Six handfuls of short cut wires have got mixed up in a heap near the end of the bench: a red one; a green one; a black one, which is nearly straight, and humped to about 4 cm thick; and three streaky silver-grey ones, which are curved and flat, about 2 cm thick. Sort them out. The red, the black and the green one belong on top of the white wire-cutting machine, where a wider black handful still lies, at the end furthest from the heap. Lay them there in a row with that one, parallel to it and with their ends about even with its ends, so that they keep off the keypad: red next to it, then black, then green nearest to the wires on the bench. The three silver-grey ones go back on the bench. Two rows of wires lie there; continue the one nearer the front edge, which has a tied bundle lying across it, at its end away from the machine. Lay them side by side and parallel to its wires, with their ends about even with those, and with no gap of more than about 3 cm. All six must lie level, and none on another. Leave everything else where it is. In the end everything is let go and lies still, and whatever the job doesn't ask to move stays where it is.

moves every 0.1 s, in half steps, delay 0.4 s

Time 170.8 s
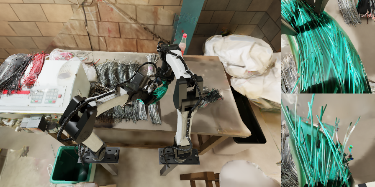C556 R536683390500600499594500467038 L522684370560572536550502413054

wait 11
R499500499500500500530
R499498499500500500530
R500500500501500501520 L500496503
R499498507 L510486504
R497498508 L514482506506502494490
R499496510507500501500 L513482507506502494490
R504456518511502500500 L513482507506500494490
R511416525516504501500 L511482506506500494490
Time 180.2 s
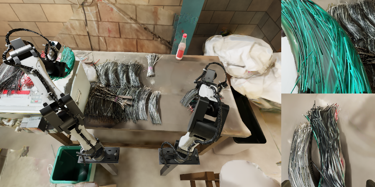C556 R602693375547583531532516407094 L408644383520577560595498470054

R523530517470472544495 L487504510507498507490
R517532511466472545493 L487502510
R513532507465472547495 L490502507
R510538501463474548493 L490502504501498501518
R507544496461474548495 L490502504501498501518
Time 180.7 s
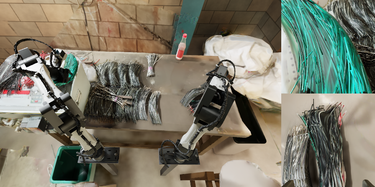C556 R613698381528593523538512408082 L407654385521576562595499469054

R494562486469480540500 L490502504501498501513
R479578476475486531500 L494506500
R469564469482492524500 L497506497
R474552477487494518500 L500508497
R479550482492496514500 L500508497
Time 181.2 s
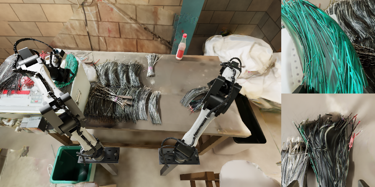C556 R622705388508599511548506412073 L407654386520575563595501469070

R482540485492498511500 L501478493
R484532487493500510500 L500448489
R489520492496500510500 L500440489499500499500
R490516493497500508500 L511436477
R489516492497500508500 L527454465496502493500
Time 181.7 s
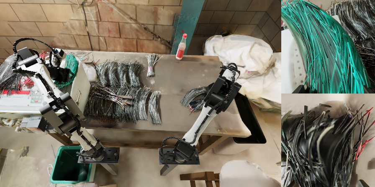C556 R620714386499600504551503414073 L406654386519575564595501470070

R490516490494500509500 L534458463496502493500
R490514490496500507500 L530466470497502494500
R491510492496500507492 L530462470
R494502492497500506492 L531458469
R494502494497500503484 L532454467
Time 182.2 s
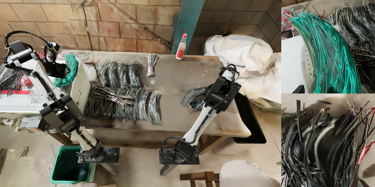C556 R619716386498600503551504414073 L406643383518574565596502471070

R494502494497500503484 L532454467
R493502496497500503484 L530458470
R494502494497500503484 L527464473
R497502494497500503484 L524466476504504501500
R497502494496500501484 L524466476
